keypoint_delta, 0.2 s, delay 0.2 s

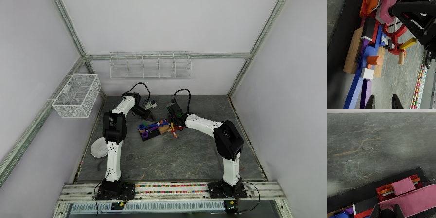R 77 757 567, -9 70 71, 99 2 11, 17. L -62 752 519, 75 64 -18, 46 -69 -56, 22. Camera 871, 1 77 64, 100 -1 0

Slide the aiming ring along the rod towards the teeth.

R502498499488501497517501499 L500500500498503502502497497
